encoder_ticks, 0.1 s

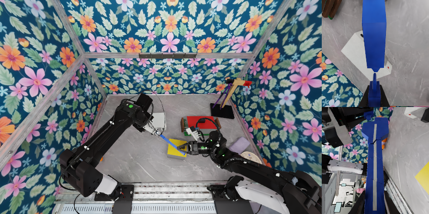R joints 32 66 19 32 -53 59, 180 -36 186, 7 98 -17, 29 -19 -94, 25. L joints -28 89 85 -66 2 102, 308 139 208, 28 -18 -94, -71 62 -33, 13. Camera -44 63 804, 63 0 -77, 0 -100 0
2413,2796,2267,2408,1447,2718,25,1729,3057,3018,1298,2067,3214,13

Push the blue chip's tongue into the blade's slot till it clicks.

2413,2796,2267,2408,1447,2718,0,1749,3054,3008,1300,2126,3207,8
